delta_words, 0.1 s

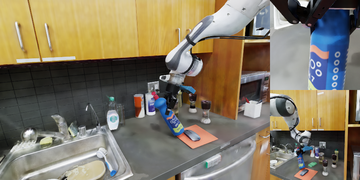R 149 291 696, -37 91 -17, -11 14 98, 53. Camera 441, -2 21 98, 100 8 0

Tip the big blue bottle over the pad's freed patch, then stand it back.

R right 24 up 18 near 47 tipaway 1 ccw 8 tipright 18 close 40
